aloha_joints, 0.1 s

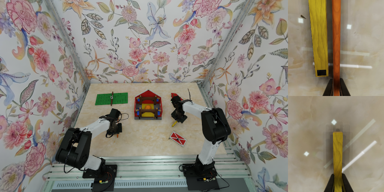R joints 16 107 69 -47 9 63, 339 -233 26, 12 -13 -98, -73 -68 0, 10. L joints -16 85 41 -35 0 -24, 252 234 16, 19 -6 -98, 12 -99 8, 8. Camera -130 47 872, 65 -2 -76, -1 -100 1
[-0.286, 1.480, 0.710, -0.605, 0.005, -0.411, 0.09, 0.282, 1.865, 1.197, -0.821, 0.160, 1.094, 0.11]

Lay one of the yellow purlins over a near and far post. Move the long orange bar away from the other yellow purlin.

[-0.277, 1.418, 0.771, -0.710, 0.014, -0.382, 0.00, 0.282, 1.815, 1.236, -0.869, 0.151, 1.094, 0.00]
